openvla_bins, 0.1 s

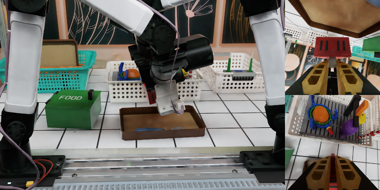R 22 -80 917, 8 54 84, 96 -27 8, 9. L 43 -38 811, -4 17 99, -96 27 -8, 14. Camera 403, 0 -93 -37

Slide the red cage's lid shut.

128 128 128 128 128 128 0 128 130 128 126 127 127 0
